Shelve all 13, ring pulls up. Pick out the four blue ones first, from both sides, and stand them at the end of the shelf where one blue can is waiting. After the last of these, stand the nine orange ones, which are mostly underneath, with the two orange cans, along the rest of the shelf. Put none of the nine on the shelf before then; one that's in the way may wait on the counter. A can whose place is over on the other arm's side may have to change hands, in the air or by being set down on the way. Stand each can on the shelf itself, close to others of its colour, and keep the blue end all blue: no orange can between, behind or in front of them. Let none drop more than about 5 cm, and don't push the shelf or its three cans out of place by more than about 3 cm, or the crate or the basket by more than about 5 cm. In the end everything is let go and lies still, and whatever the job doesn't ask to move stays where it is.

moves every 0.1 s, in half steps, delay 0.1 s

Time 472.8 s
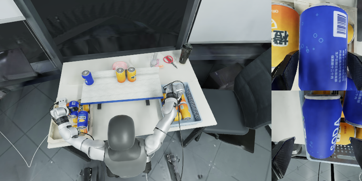C557 R555734372488599496598513513081e542687338 L387743369516583553596474513066e407702314

R494522489 L475434494501510520490
R489534484498500502500 L457400497507518539490
R486550490 L455390508506532562490
R484558499 L464400514504540572490
R485546509 L477412522501546579490
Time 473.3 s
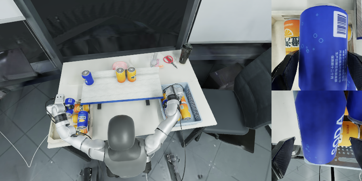C557 R555742370489599495599512512081e545687337 L383729369502586551600499498066e407696313

R486530512e484514515 L486414527501548581490
R491514510500500502460e486504511 L503418530499550579490
R497508505500502500460 L512416533499552579490
R500504500500502500471 L522420535497552578490
R498502500500500500474 L528420536497552578490
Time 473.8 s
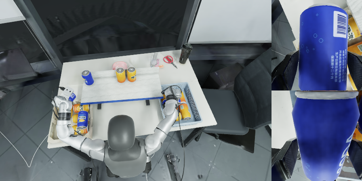C557 R553745371488599495599513511066e544690338 L385716375476583551578547460066e407692313

R498502500500498500474 L540424536496554576490
R498502500500498500474 L547426537494554574490
L555430537494556572490
L560432541494556572490
L563440540491556570490
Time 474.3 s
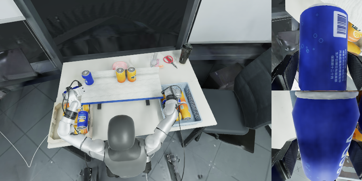C557 R553745371488599495599512512066e544690338 L397706382461572557524568430066e409690315

L566444544491556568490
L566450544491554568490
L566456544491554566490
L565466548489554565490e524474524
L563474550489556565490e526472524
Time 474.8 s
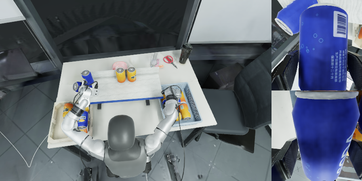C557 R553745371488599495599512512066e544690338 L414702391457562566461553425066e413687321

L552488556488554563490
L546500559486552563490
L538508569488552563490
L529510574490550562490
L510516573494538548490
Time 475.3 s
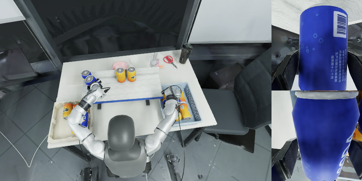C557 R553745371488599495599512512066e544690338 L426709404462554575416513447066e421686329

L498514571500526535490
L485498553505510517490
L482488537508502509490
L479472520511496502490
L484466513510496500490
